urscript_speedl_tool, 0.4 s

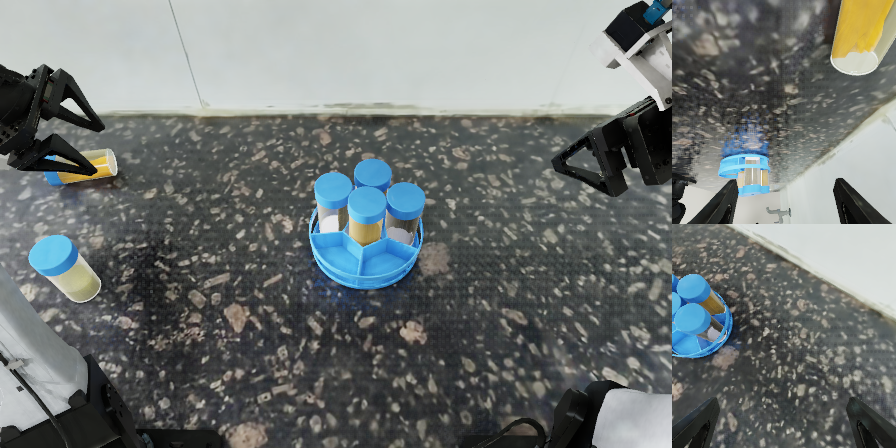R 269 351 358, -38 75 54, 83 1 56, 94. L -321 421 434, 51 85 14, -11 -10 99, 71. Camera 547, -1 81 59, 100 1 0

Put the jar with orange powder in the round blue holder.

speedl(in_tool([0.000, 0.000, 0.000, 0.00, 0.00, 0.00]), a=5) # right
rq_move(1) # right
speedl(in_tool([0.109, 0.027, -0.040, -0.09, 0.18, -0.12]), a=5) # left
rq_move(61) # left
